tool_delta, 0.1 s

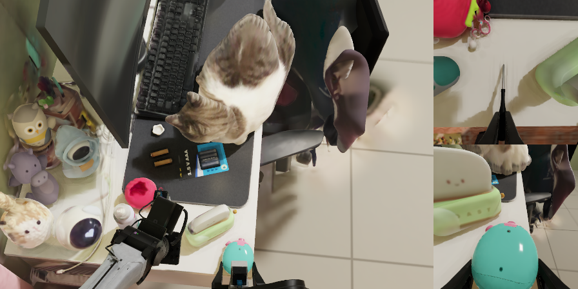R 47 1206 280, 1 30 95, 100 0 -1, 68. L -122 1171 321, 4 96 29, 99 -1 -10, 8. Camera 1219, 0 90 44, 100 0 0

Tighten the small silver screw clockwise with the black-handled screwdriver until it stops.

R500500500500500500494 L482498519500493499499
